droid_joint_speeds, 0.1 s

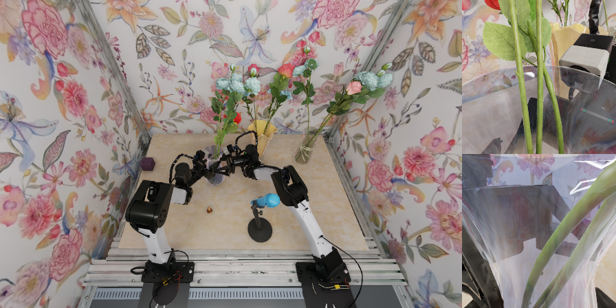R joints 29 152 107 55 -73 11, 436 134 127, -22 97 4, 97 22 -2, 74. L joints -10 106 40 65 32 0, 439 137 165, 74 -67 -1, -67 -74 1, 60. Camera -131 55 881, 64 0 -77, 0 -100 0

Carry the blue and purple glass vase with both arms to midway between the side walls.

[0.00, 0.01, 0.02, 0.00, -0.02, 0.03, 0.65, 0.00, 0.00, 0.00, 0.00, 0.00, 0.00, 0.79]
